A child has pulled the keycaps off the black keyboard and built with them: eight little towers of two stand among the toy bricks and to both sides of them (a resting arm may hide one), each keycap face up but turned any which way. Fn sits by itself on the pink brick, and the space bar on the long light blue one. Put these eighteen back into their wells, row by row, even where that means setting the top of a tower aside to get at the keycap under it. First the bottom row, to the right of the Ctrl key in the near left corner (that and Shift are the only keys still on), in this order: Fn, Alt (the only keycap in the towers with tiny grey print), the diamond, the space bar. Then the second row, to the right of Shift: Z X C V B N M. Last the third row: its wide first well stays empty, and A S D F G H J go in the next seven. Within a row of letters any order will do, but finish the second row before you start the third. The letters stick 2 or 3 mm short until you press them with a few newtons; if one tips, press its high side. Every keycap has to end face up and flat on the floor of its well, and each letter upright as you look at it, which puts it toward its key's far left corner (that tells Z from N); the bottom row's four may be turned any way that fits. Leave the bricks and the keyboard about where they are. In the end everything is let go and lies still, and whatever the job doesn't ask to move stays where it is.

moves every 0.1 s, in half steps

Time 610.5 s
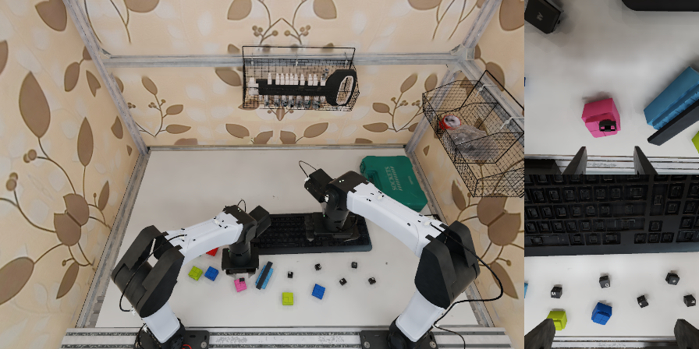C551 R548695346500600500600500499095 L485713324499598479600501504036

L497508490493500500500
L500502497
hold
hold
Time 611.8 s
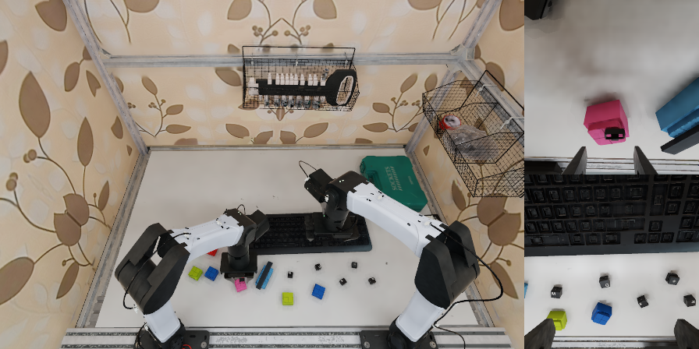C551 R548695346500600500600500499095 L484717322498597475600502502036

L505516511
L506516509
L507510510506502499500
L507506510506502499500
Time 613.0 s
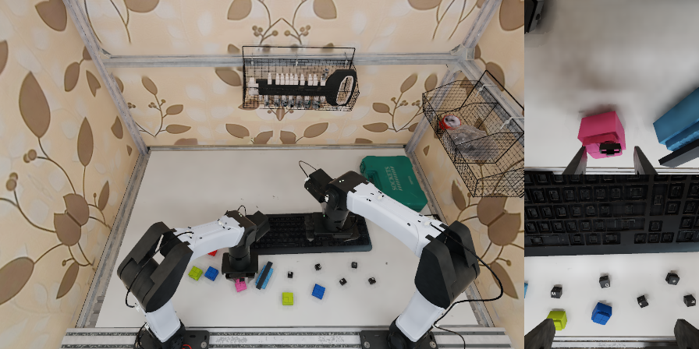C551 R548695346500600500600500499095 L484719323499597477600501502036

hold
hold
L500500500500500500464
L500500500500500500464
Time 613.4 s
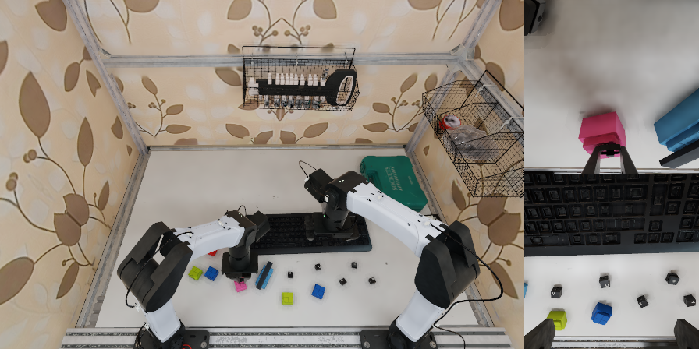C551 R548695346500600500600500499095 L484719323499597477600501502015

L500500500500500500485
L500500500500500500487
L500500500500500500487
L500500500500500500487
L500486500
L500472500
L500472500
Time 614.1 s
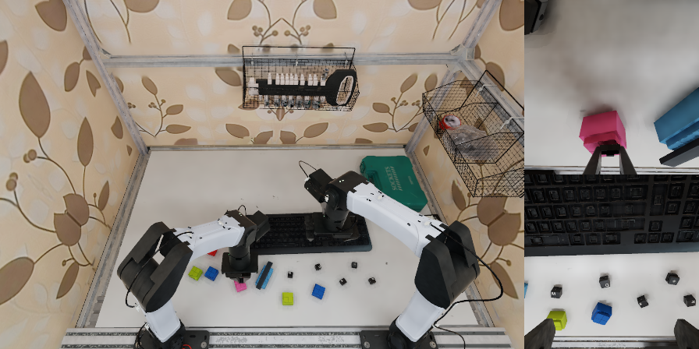C551 R548695346500600500600500499095 L484718323499597477600502502014

L502474501
L500480497
L500482497
L500484500
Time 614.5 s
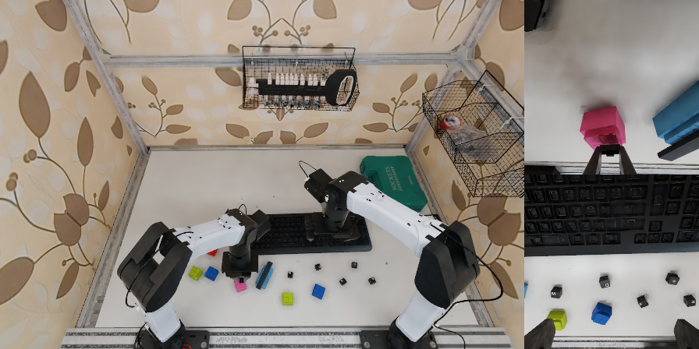C551 R548695346500600500600500499095 L484717323498597476600502501014

L502484501
L502484501
L502488501
L500494500
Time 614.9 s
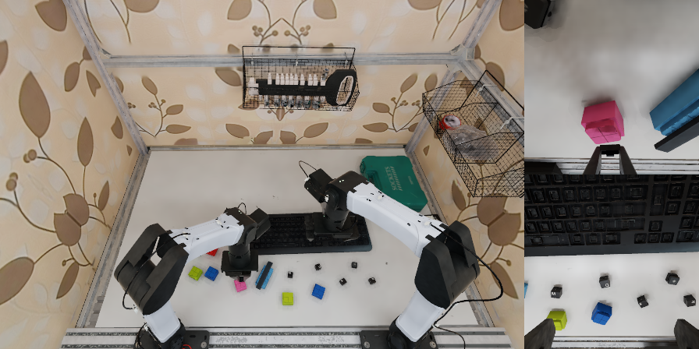C551 R548695346500600500600500499095 L484715323499597477600501502014

hold
hold
hold
L500494503513500499490
L500486503524500500490
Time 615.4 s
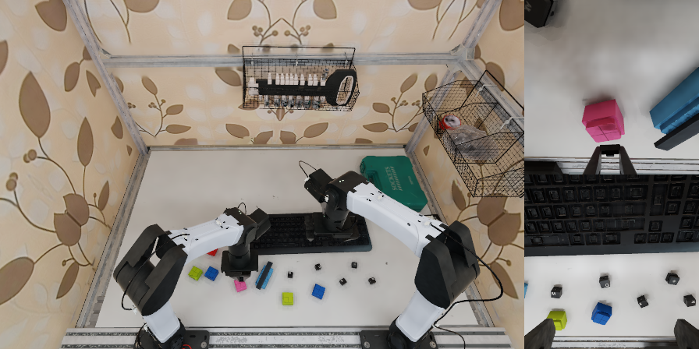C551 R548695346500600500600500499095 L485714323499598479600501501014

L500478503534500500490
L498480506539498501490
L495484511540496502490
L494488513542496503490
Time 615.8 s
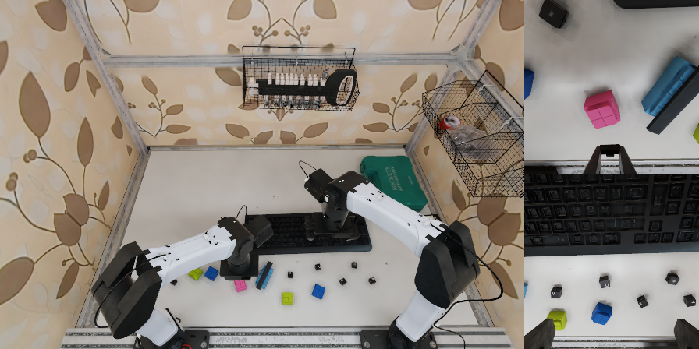C551 R548695346500600500600500499095 L485709322500600498600500500014

L496492517535506495490
L497496518528516488490
L497498525523528482490
L500498527523538477490
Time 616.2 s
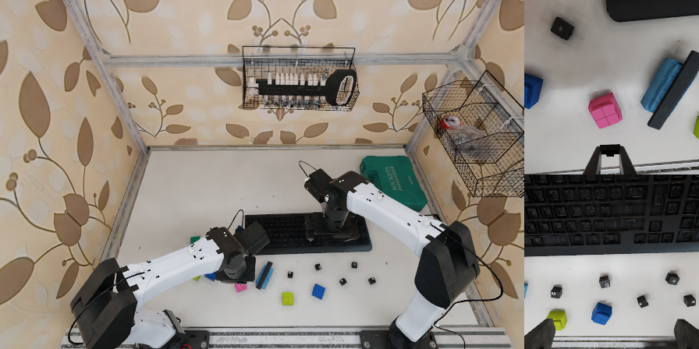C551 R548695346500600500600500499095 L484707322505599511600496492014

L501496533526544474490
L507496532525548471490
L512498531527552472490
L515498530528554471490
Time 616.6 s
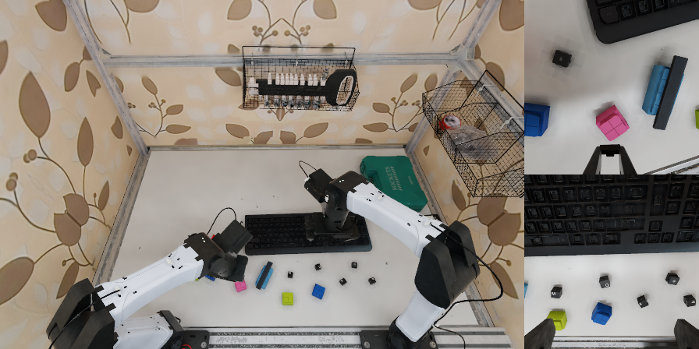C551 R548695346500600500600500499095 L481706326517597519596488476014

L518498530532554472490
L518494533535554471490
L520492534538554471490
L522490535540554472490
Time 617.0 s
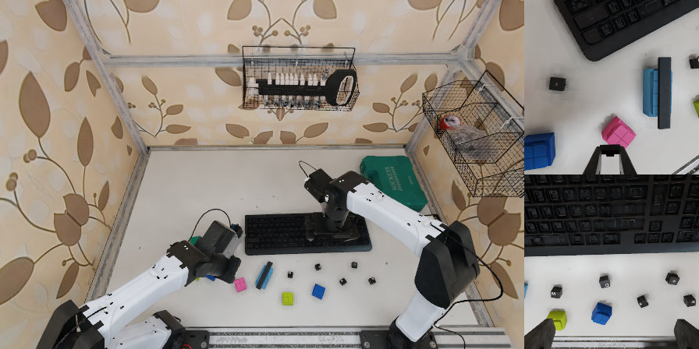C551 R548695346500600500600500499095 L480707329534591526586481453014

L522490535544552472490
L524488535547552472490
L524486535549550473490
L524482535549548473490
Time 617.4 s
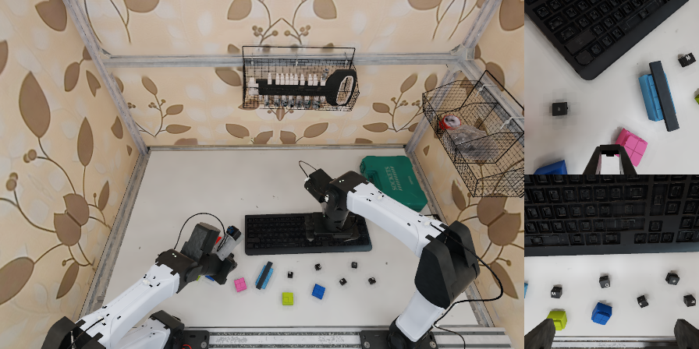C551 R548695346500600500600500499095 L479708332548582531574482435014

L525480530543540477490
L524480529546540476490
L522480528549542476490
L519484526551540477490
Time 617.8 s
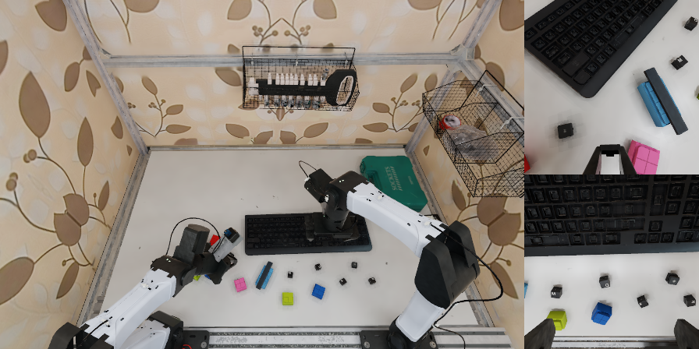C551 R548695346500600500600500499095 L479708335558573536563487423014

L521482522552538478490
L523480519543530481490
L521478515532522486490
L520476514524516487490
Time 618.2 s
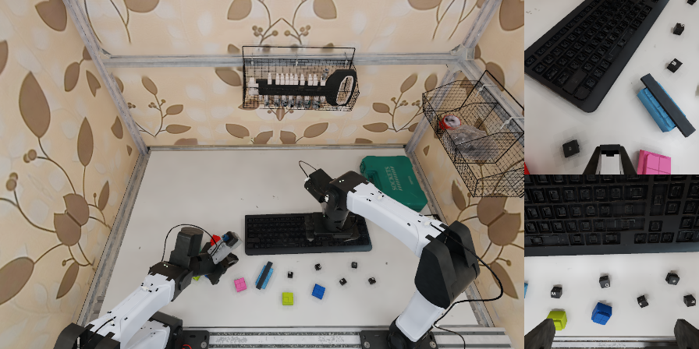C551 R548695346500600500600500499095 L481707337566565539554495416014

L515482510517512490490
L511488508513510492490
L510490507512508494490
L508492506509506494490
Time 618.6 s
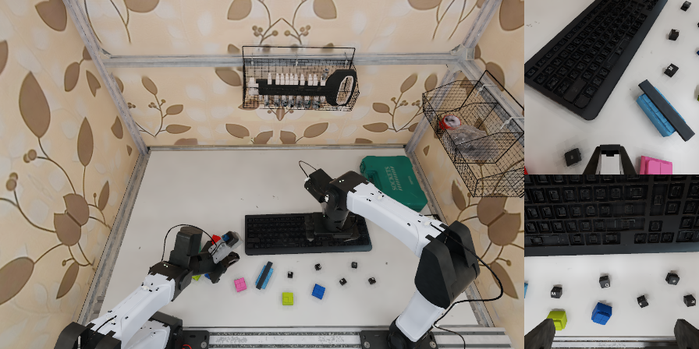C551 R548695346500600500600500499095 L482706337569561539551497414014

L507494505508504496490
L504496505505502496490
L500498503
hold
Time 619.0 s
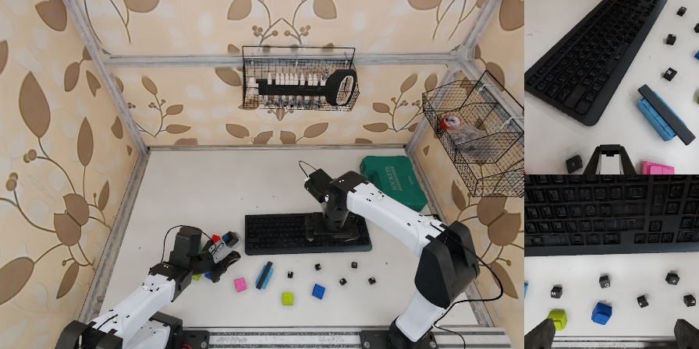C551 R548695346500600500600500499095 L482706338571559539550499413014

hold
hold
hold
L498526499499500502505
L498552499
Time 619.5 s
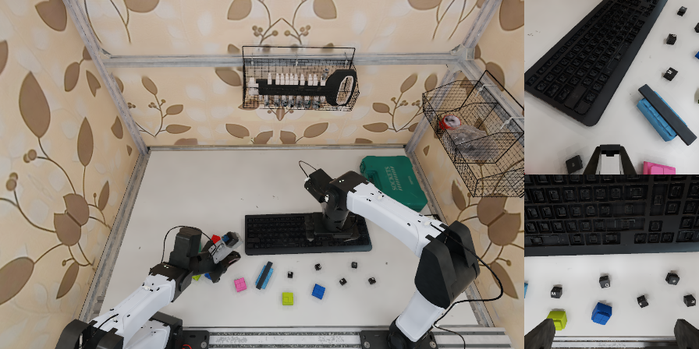C551 R548695346500600500600500499095 L482706338571559540549499413014

L498566499
L501556506
L504526515511498498500
L505512521515498496500
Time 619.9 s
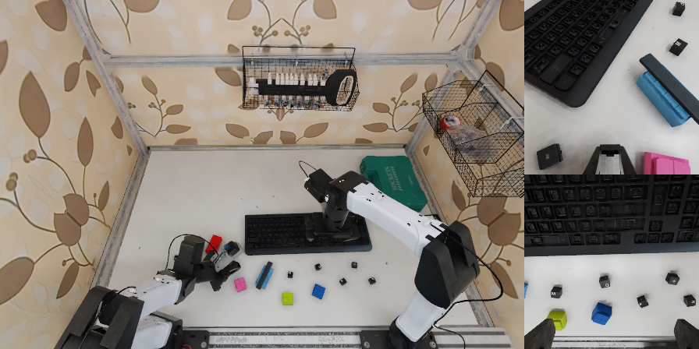C551 R548695346500600500600500499095 L481719335570562536549495413014

L505508521512498496500
L503512517510498497500
L502506514507498497500
L502504511507498497500
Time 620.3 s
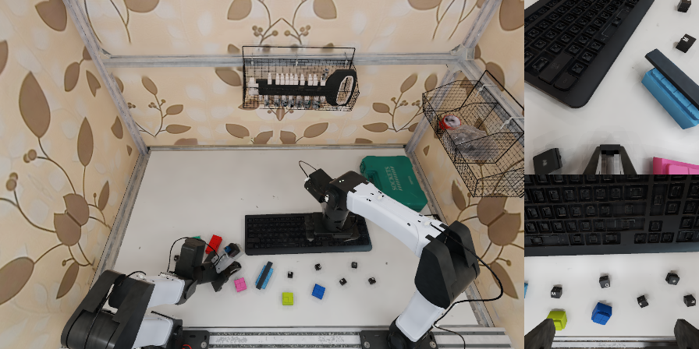C551 R548695346500600500600500499095 L482721336570560538549497413014

L502504511506498499500
L501512508
L501510506
L501510506
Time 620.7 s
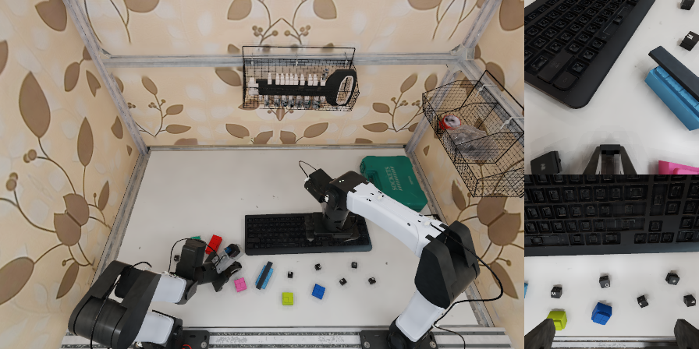C551 R548695346500600500600500499095 L482723337570560539549498413014

L501508506
L499510504
L499508502
L498508499
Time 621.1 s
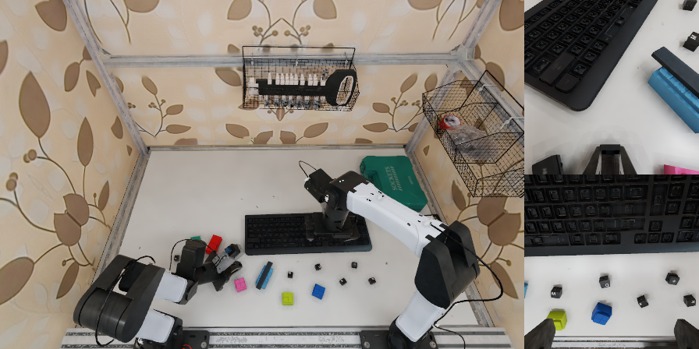C551 R548695346500600500600500499095 L482724338571559540549499413014

L498504499
L498504499
L498506499
L497504500
L497504500
L497504500
L497504500
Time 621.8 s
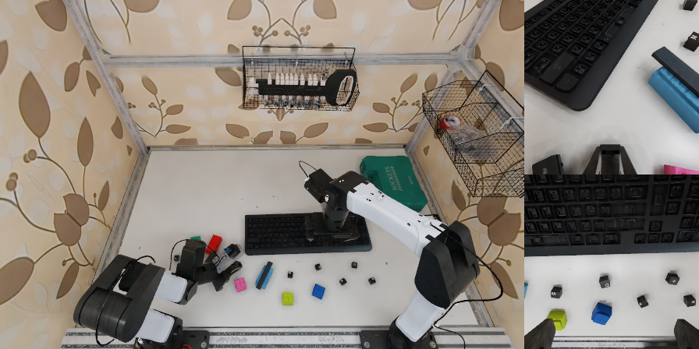C551 R548695346500600500600500499095 L482724338571559540550499413014

L497504500
L497504500
L497504500
hold
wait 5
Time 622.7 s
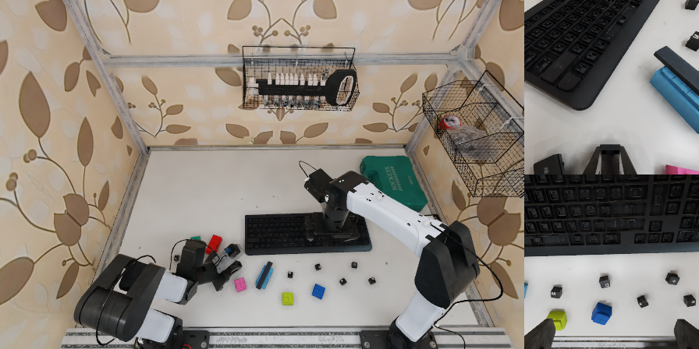C551 R548695346500600500600500499095 L482724338570559540550499413014

L498502499500500500517
L498500499500500500517
L486484492500500500511
L476470483
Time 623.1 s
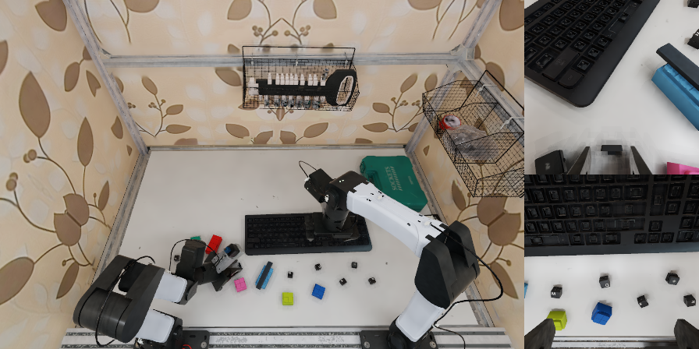C551 R548695346500600500600500499095 L480723338569560541552499414030

L479440485
L494420484501508498500
L504442483497510498500
L508468486494510498500
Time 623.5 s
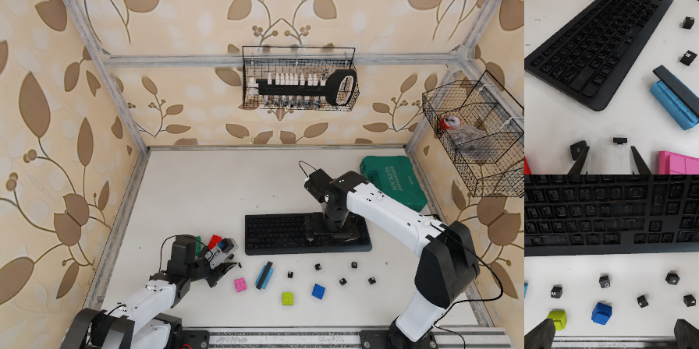C551 R548695346500600500600500499095 L478713338568559544553501415030

L506498482491508499500
L507496490497508498500
L510484500505508496500
L509480504508508496500
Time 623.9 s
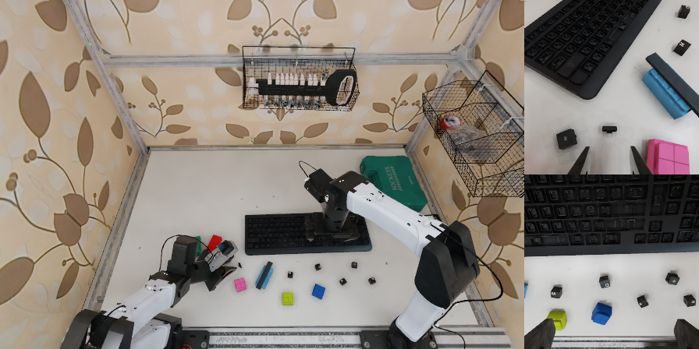C551 R548695346500600500600500499095 L478716335568562539552497415030

L510478507509506494500
L509480509509504494500
L504484508508502496500
L503486510507500497500
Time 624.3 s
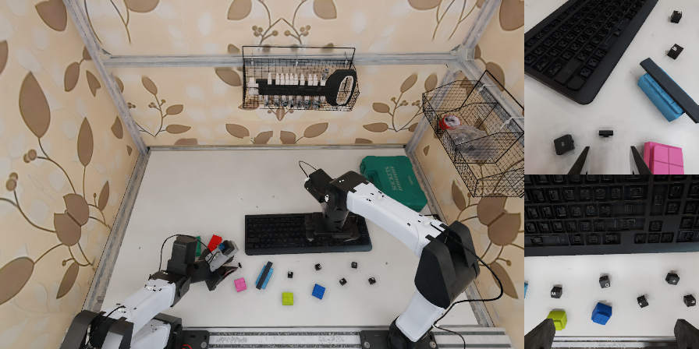C551 R548695346500600500600500499095 L479714335570560538550497414030

L501488508506500499500
L501492506
L500498503
hold
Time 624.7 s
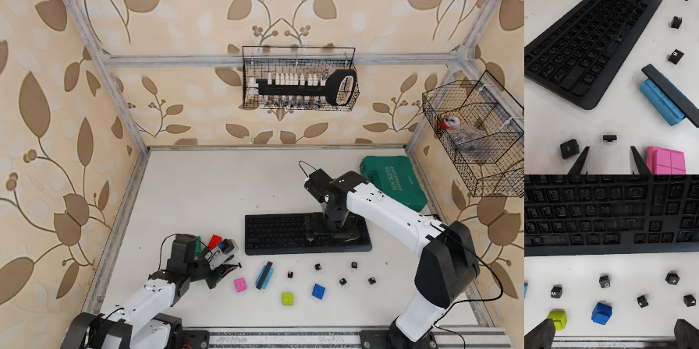C551 R548695346500600500600500499095 L479713336570559540550499413030

hold
hold
L498504499
L498504499
L498504499
L498504499
L498504499
L498504499
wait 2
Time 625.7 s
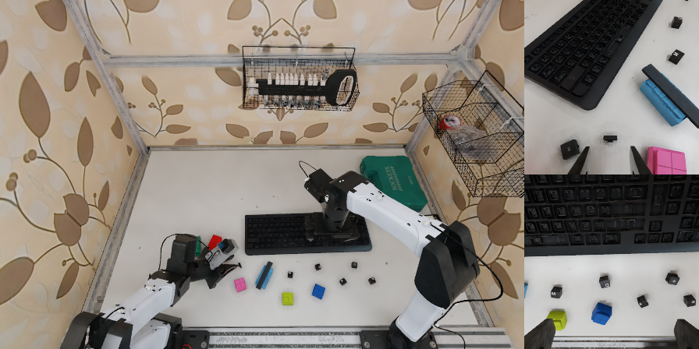C551 R548695346500600500600500499095 L479713336570559540550499413030

hold
L500502500494500513506
L502500501485500524506
L504502505479498537500
L504512501472498546500
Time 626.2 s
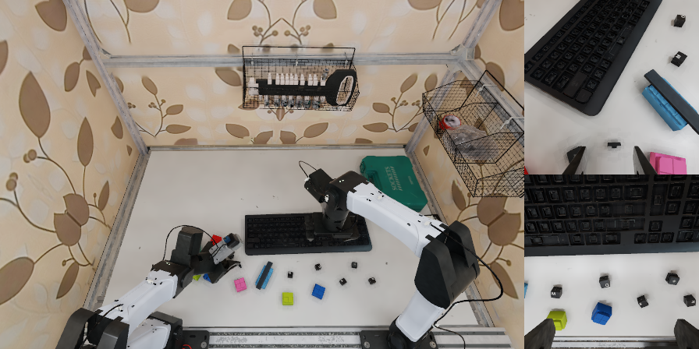C551 R548695346500600500600500499095 L481710338566566537548501412035

L497528493466496554500
L490534490464492558500
L484534488464490561500
L482532487466490559500
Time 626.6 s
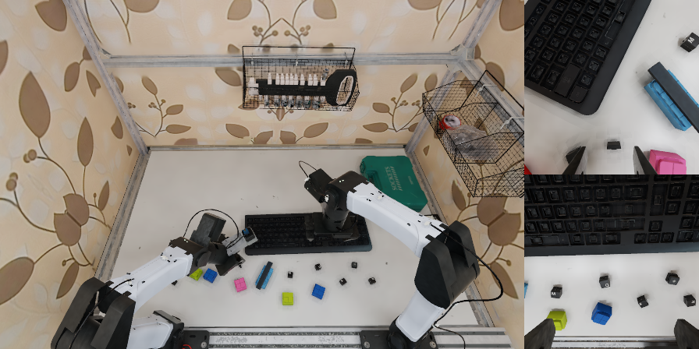C551 R548695346500600500600500499095 L484712340547584525546500411035

L479532488466490559500
L476530485464490561500
L474528481466492562500
L471524479466492562500
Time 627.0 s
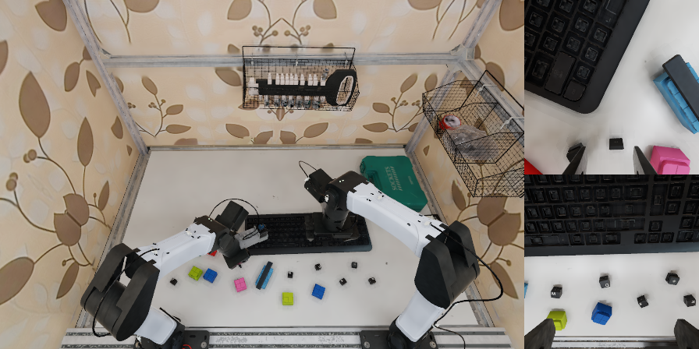C551 R548695346500600500600500499095 L485715341524596512547500412035

L469522475469492557500
L464518475472492554500
L465512473479494539500
L467506474485494528500
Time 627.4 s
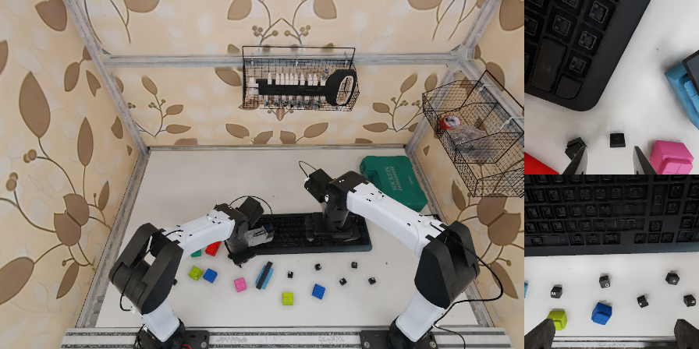C551 R548695346500600500600500499095 L485717341506600503548499412035

L471502475492496519500
L478500479492496514500
L484500484495496511500
L486500485495498511500
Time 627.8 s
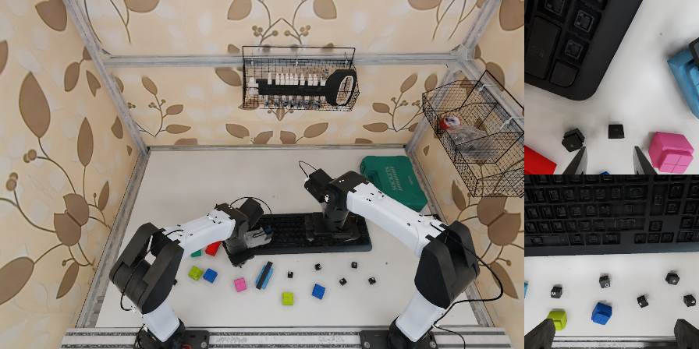C551 R548695346500600500600500499095 L482717339501600500549499413035

L488500489496498509500
L493500493498498506500
L495502497
hold
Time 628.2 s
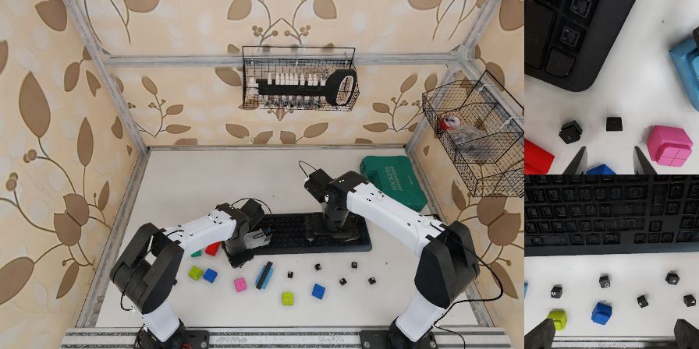C551 R548695346500600500600500499095 L481717338498600499550500413035

hold
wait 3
L502506497
L503512495
L502516494500498500500
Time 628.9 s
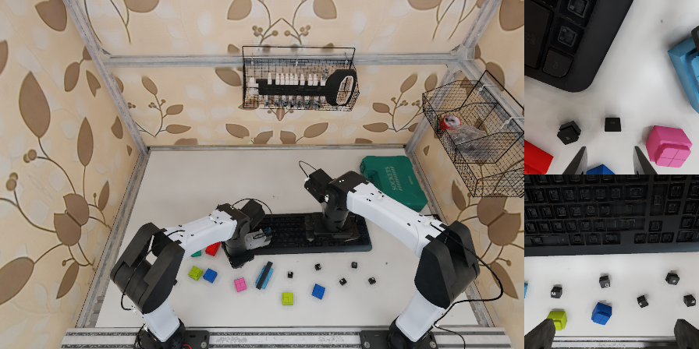C551 R548695346500600500600500499095 L481717338498600499550500413035

L499518494
L498520496
L498520496
L498520496
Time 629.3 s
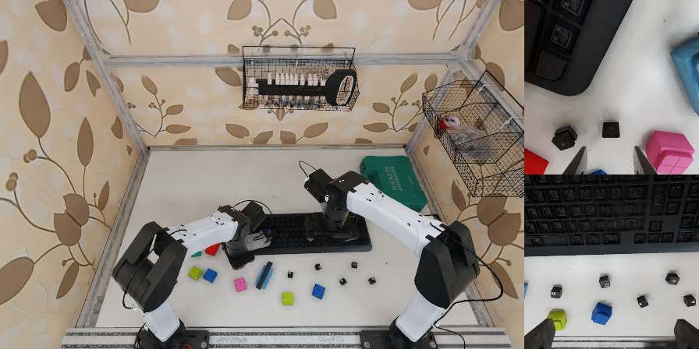C551 R548695346500600500600500499095 L481719338498600498550500414035

L498520496
L498520499
L498520499
L498520499
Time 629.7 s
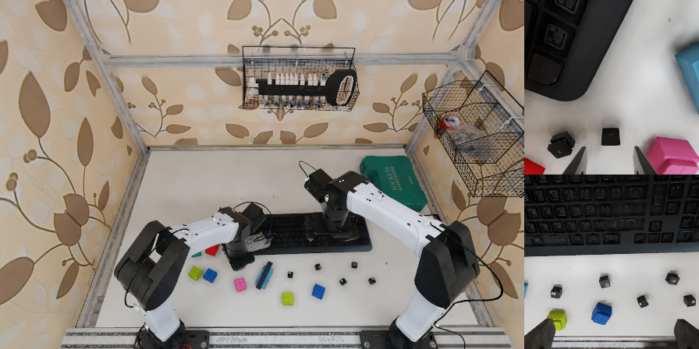C551 R548695346500600500600500499095 L481720338498600498550500414035

L497518498
L497518498
L497514498
L497512498
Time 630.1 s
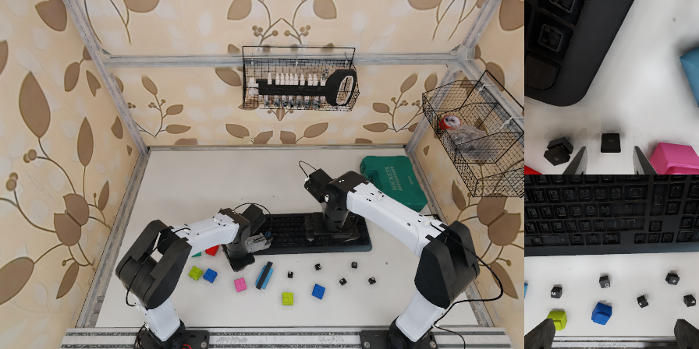C551 R548695346500600500600500499095 L481722338498600499550500414035

L497510498
L498508496
L496508495
L496508495
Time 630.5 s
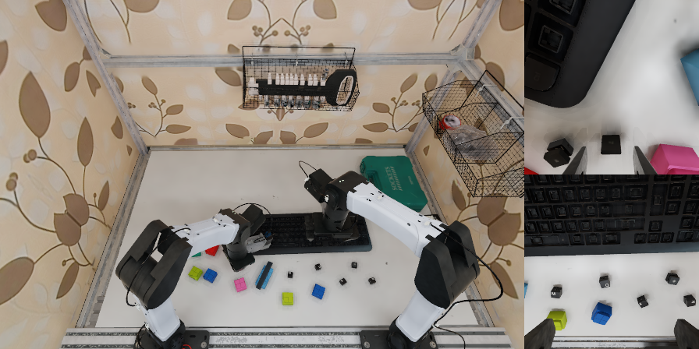C551 R548695346500600500600500499095 L481722337498600499550500414035

L498506496
hold
hold
hold
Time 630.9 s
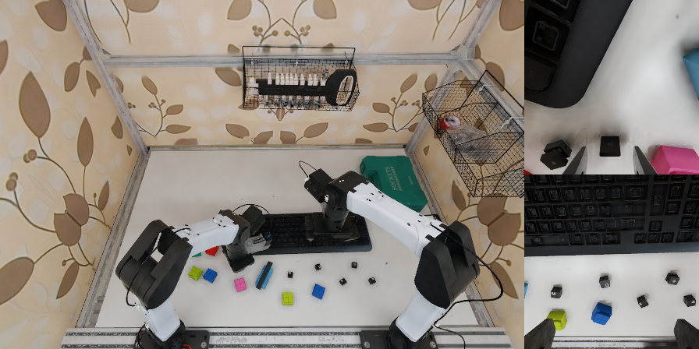C551 R548695346500600500600500499095 L481723337498600499550500414035

hold
hold
L498500499500500500465
L498500499500500500465
